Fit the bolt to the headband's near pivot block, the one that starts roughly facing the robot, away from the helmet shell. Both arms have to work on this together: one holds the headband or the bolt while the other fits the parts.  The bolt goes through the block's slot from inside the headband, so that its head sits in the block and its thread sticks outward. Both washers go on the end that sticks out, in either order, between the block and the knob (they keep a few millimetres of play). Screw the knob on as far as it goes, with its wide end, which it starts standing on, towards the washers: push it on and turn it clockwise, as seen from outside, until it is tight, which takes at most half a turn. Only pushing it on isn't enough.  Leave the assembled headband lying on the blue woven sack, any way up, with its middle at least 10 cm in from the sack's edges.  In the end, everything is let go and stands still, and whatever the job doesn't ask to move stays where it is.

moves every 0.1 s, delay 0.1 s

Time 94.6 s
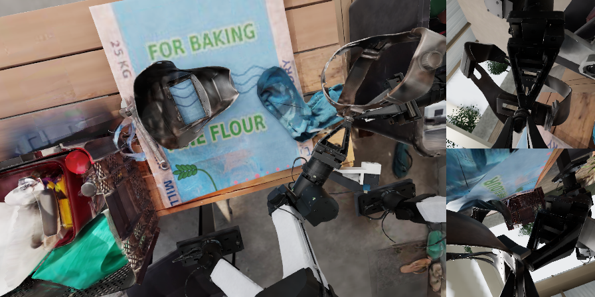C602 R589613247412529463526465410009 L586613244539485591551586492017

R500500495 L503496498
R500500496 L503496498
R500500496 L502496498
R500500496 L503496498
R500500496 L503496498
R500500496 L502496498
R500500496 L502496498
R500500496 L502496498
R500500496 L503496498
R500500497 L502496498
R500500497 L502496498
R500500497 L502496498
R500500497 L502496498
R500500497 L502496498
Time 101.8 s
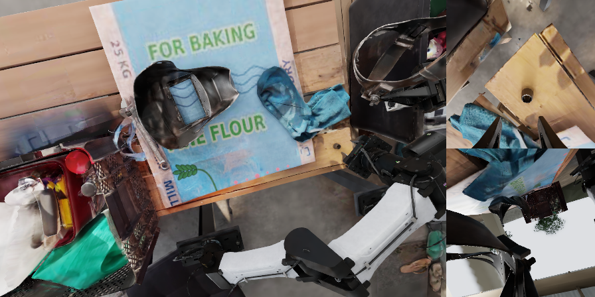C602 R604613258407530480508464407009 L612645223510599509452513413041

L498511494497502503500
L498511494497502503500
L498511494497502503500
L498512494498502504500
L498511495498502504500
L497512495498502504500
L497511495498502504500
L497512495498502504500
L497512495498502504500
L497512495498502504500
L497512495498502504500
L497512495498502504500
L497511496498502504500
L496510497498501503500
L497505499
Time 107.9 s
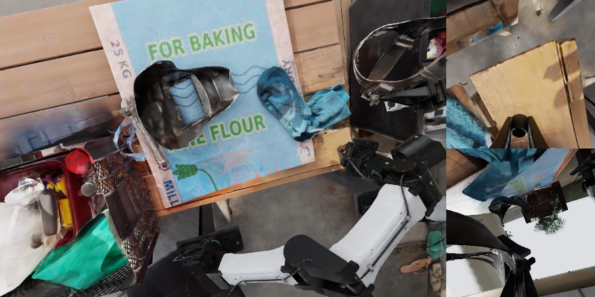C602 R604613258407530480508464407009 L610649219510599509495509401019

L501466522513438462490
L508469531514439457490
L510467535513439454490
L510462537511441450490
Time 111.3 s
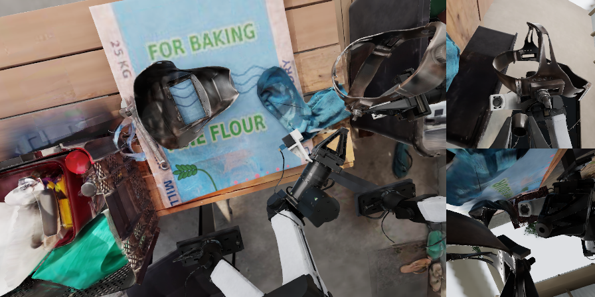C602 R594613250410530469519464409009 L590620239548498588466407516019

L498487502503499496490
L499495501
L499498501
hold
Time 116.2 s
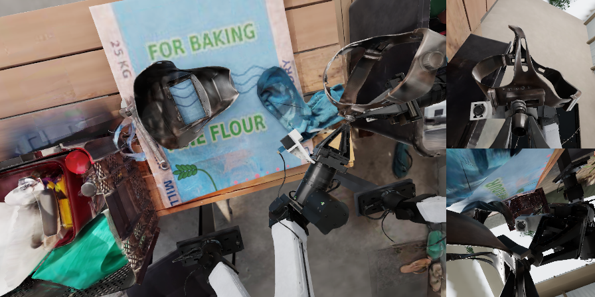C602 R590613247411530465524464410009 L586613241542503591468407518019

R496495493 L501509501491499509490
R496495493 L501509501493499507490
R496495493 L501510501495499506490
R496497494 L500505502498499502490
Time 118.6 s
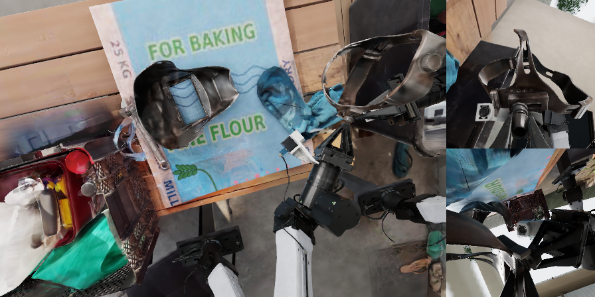C602 R590613247412531464525466409009 L586614242540512591474407524019

R498498495 L501498501
R498498495 L501499501
R498498496 L501499502
R498499496497499499491
R498499495497499499491
R498501495497499499491
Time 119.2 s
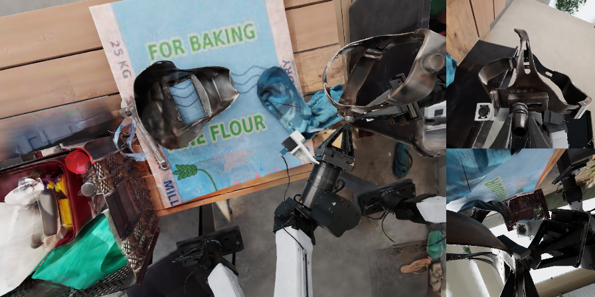C602 R590613247412531464526467409009 L586613242540511591473407523019

R498501495497499499491 L501502501
R498501495497499499491 L501502501
R498501495497499499491 L503500501507501512490
R498501495497499499491 L505497500514501523490
R498501495497499499491 L505497500519501535490
R498501495496499499491 L504498500522501541490
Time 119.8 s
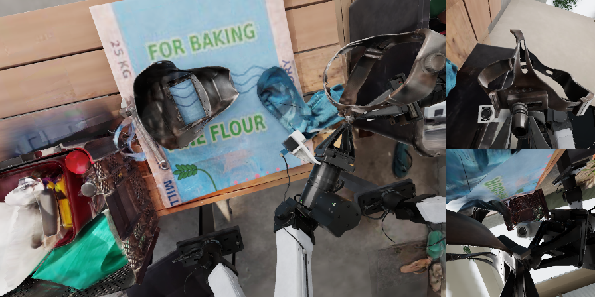C602 R590612247412531464526467409009 L586613242539510592483403518019

R498502495496499499491 L503498501523500545490
R498502495496499499491 L503498501523501546490
R498502495496500499491 L501502500522501548490
R498502495496500499491 L500507498522501549490
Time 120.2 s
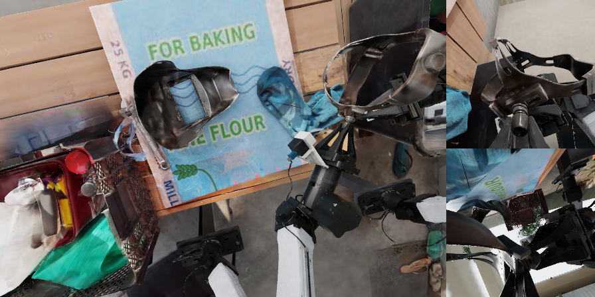C602 R589612247412531464526467409009 L586612242536508593524403499019

R498502496497500499491 L501507497522501550490
R499503496497500499491 L501507498522501550490
R499502496497500499491 L500507498522501550490
R499502496497500499491 L500507497521501550490
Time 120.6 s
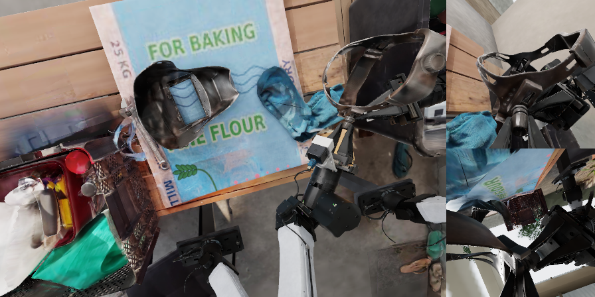C602 R589612247412531464526467409009 L586612242534505594563425481019

R499502496497500499491 L500507497522501550490
R499502495496500499491 L500507496521501550490
R500503495496500499491 L500507497522502550490
R500503495496500499491 L500507497522503551490
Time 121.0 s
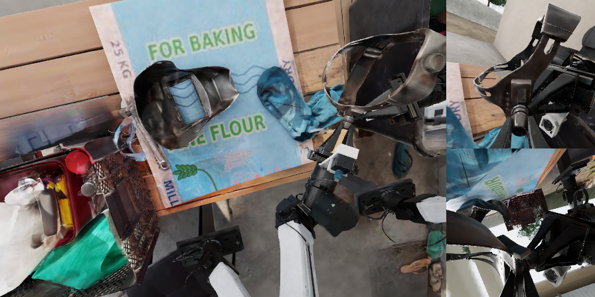C602 R589612247412531464526468409009 L586612242533502595588464470019

R500503495496500499491 L501507497522503551490
R500503496496500498491 L501508497522503551490
R501503496496500498491 L501508497522503552490
R501504496495500498491 L501509497522503552490
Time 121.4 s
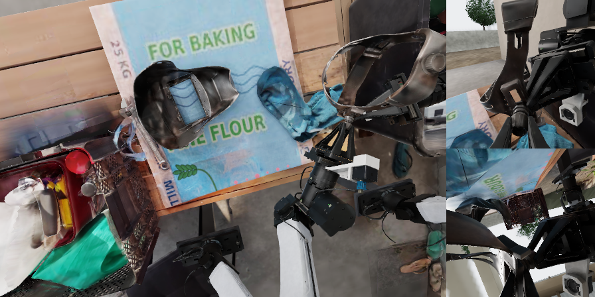C602 R589612247412530464527469409009 L585612242533498594594511467019

R501504495495500497491 L501509497522503552490
R501505496494501496491 L502510497522503554490
R502507495493501494491 L500500500500500500490
R503509495493501493491 L500500500500500500490
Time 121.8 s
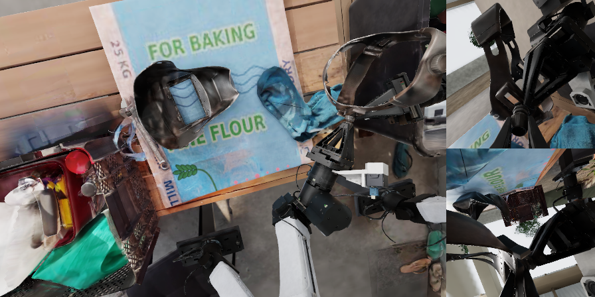C602 R588610247411527464528472408010 L585610243534494594583549473019

R503510494492501493491 L500502500498500496490
R503509495494500494491
R503509495494500494491
R506509497494501494491 L502500499
R508509500494502494491 L503500498500501500490
R510509502494503494491 L503500498
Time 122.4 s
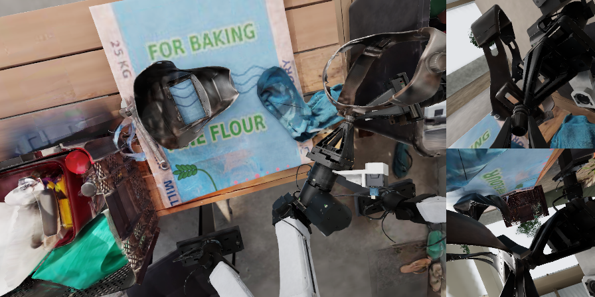C602 R588611247411528464528470409010 L585611242534494594584547473019

R512509504495504495491 L503500498
R511509504495504495491 L503500498
R511509504495503495491 L503500498
R510509503495503495491 L503500498
R509509503496503495491 L502500499
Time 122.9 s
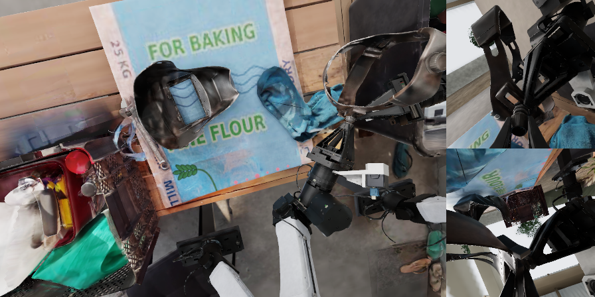C602 R589611247411528464527469409010 L585610242534494594584547472019

R509509504496503495491 L502500499
R509509504496503495491
R509509504496503495491 L502500499
R509509504496503495491
R509509504496503495491
R508509503496503495491
R507509503497503495491
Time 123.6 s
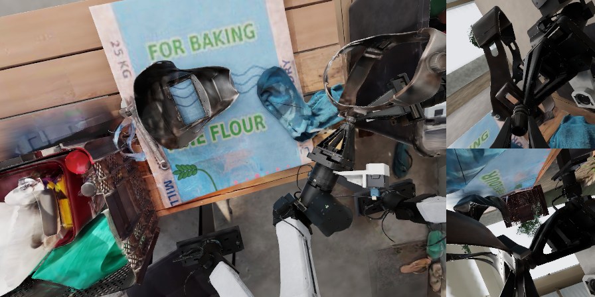C602 R589611246411528464527468409010 L586610242534494594584547472019

R507509503497502495491
R507509503497502496491
R507509503497502496491
R507509503497502496491
R507509503497502496491
R507509503497502496491
R507509504498502496491
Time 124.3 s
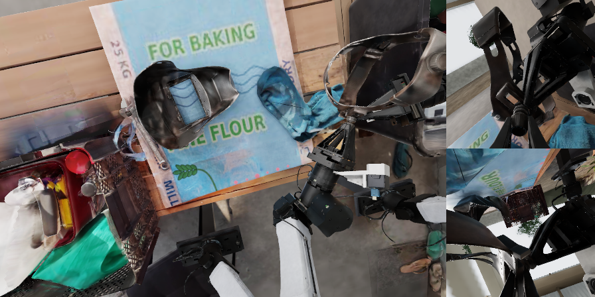C602 R589611246411528464527467409010 L586610242534494594584547472019

R506509504498502496491
R506509504498502496491
R505509504499502496491
R505509504499502496491
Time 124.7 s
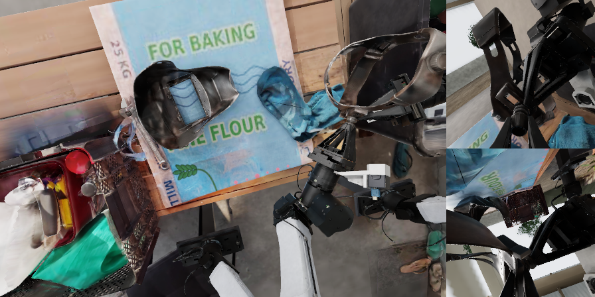C602 R589611246411528464526466410010 L586610242535494594584547472019

R505509504499502496491
R505509504499502497491
R505509504499502497491
R505508504500501497491
R504507504500501497491 L498499500
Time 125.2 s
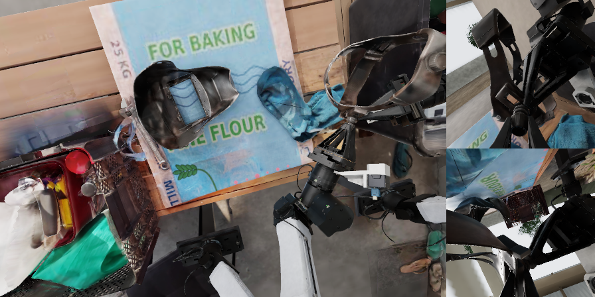C602 R590611246411528464526465410010 L586611242535495593583547471019

R504507504500501497491 L498499500
R503507503500501497491 L498499500501500500514
R501507502500500497491 L498499501501500500512
R506506506501502497491 L499499500501500499508
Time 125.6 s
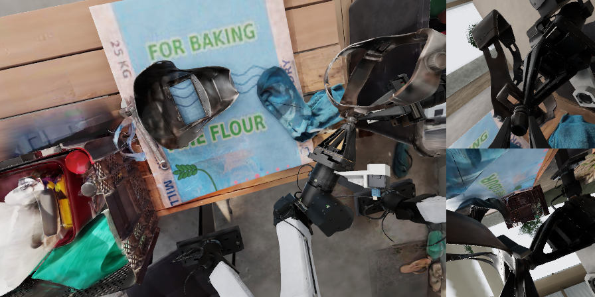C602 R590612246411529464525463410010 L587610242535494593583548472025

R509502511502503500491 L500502499
R516502518502506500491 L503501496499502499500
R522502523503508501491 L506500493499502498500
R513504515512503501491 L495502488498502499506
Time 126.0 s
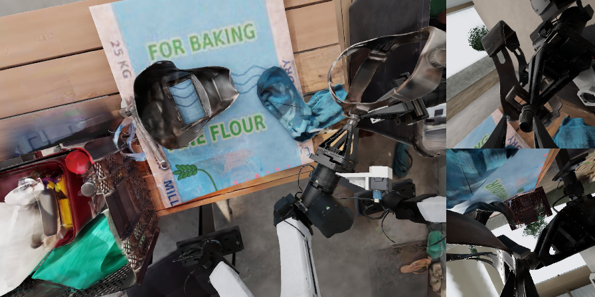C602 R593613248411531467520461410010 L587609241536493593583549472030

R501506504521497502491 L483503484498501499506
R489508493532489502491 L471506476498503503500
R482505489542485504491 L464504472500504505500
R479502490548483505491 L468505475504511514500
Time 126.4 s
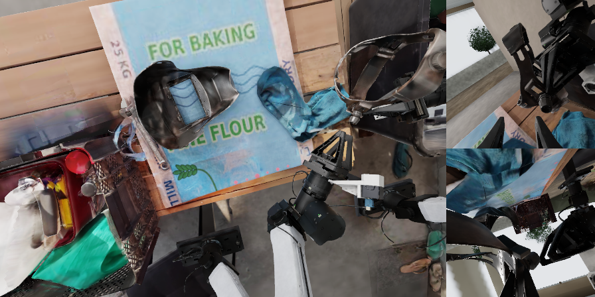C602 R597617248412537470519470407010 L582609236537493593582550472035

R480503493551482506491 L474506478508517522500
R480503498552482506491 L483510479511523528500
R480503500553482507491 L489513476512526531500
R480501501553482507491 L494516473514529532500
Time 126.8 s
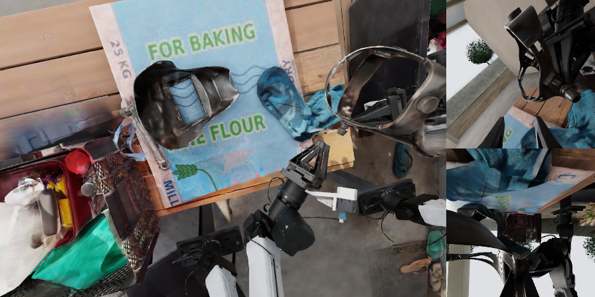C602 R592620242417547471536506407010 L570608232546492588568567470035

R479498503554482508491 L495519471514531532500
R478494505555483509491 L495523470515532531500
R478492506555483509491 L496525468515533530500
R478489507555483510491 L496526466516534528500
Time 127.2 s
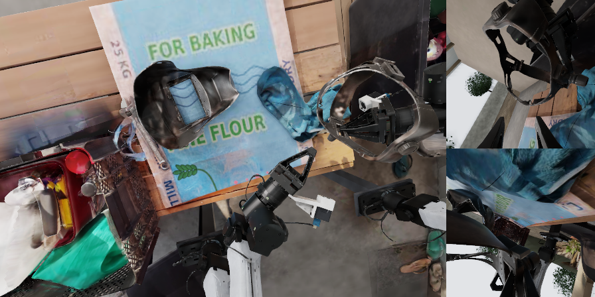C602 R589623237420556477550541424010 L563607228566493575538589475035

R477486509555483510491 L495526464517535526500
R477483509554484511491 L495525464518536523500
R477480509552485511491 L496524465519537520500
R478477510547487511491 L508521478513530514500
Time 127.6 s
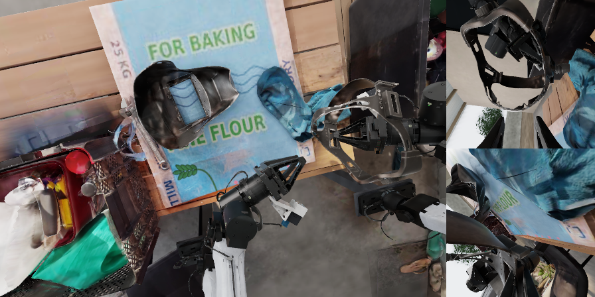C602 R586624234420559488557568454010 L558610223584497554508599493035

R479476512542489511491 L518520489506523509500
R482476513534492510491 L525518499498515505500
R484478512528493509491 L527516504494510503500
R486478512522495508491 L521516505491506502500
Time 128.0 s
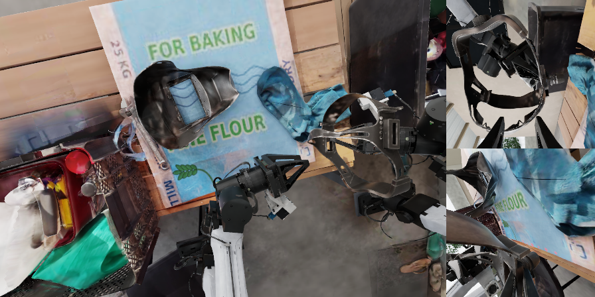C602 R583623233419558497558579479009 L562611223593498536498600510035

R487479511518496508491 L514518504489503502500
R488480509515496508491 L507519501487501502500
R488481508513496508491 L504519500487500501500
R488480507513496508491 L502518499487500501500
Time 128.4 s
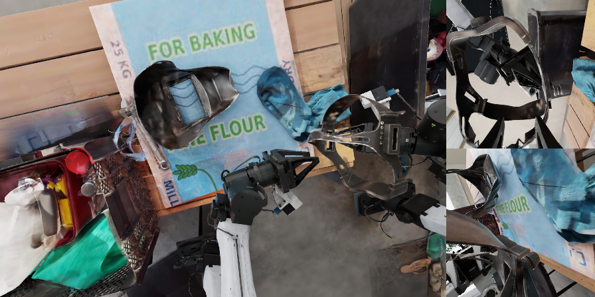C602 R583623234419558500557580485009 L566611224595499532497599512035

R488480507512496508491 L502518499487500501500
R488481507512496508491 L502516499488500501500
R488481507512496508491 L502516499488501501500
R488481507512496508491 L502516499488501501500
R488481507512496508491 L502516498488501501500
R488481507512496508491 L502517498487501501500
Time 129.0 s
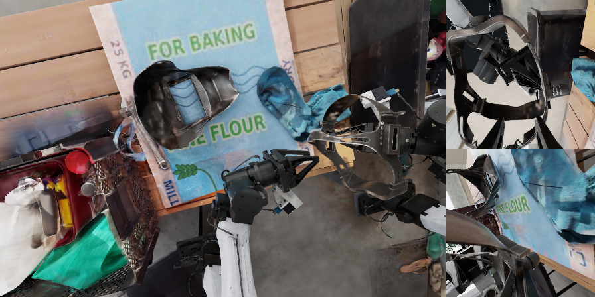C602 R583623234418558500557581486009 L567611225594499533497599512035

R489482507511497507491 L502517498487501501500
R491484506509497506491 L502517498487501501500
R494487505507498505491 L502517498487501501500
R495490504505499504491 L502517498487501501500
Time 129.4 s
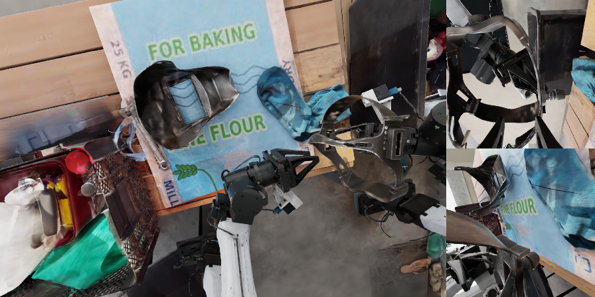C602 R581621235417555501555583492009 L567611225594499533497599511035

R495490504504499504491 L501516498488501501500
R495490504504499504491 L501512498490500501500
R495491504504499504491 L500508498494500500500
R495491504504499504491 L500505499496500500500
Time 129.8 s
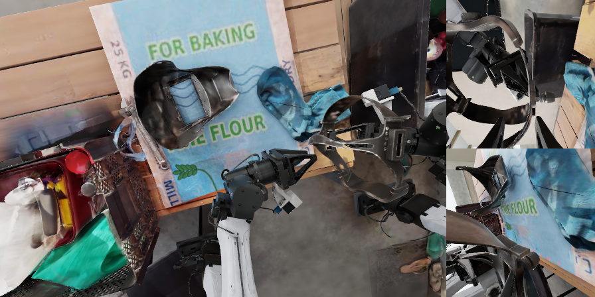C602 R581620235416555502555583493009 L567614225595502532496600504035

R495491503504499504491 L500504498496500500500
R496491503503499504491 L500503498497500500500
R496492503503499503491 L500503498497500500500
R496492503503499503491 L500503499
R496492503503499503491 L500503499
R496492503503499503491 L500503498
R496492503503499503491 L500503498
R496492503503499503491 L500503499
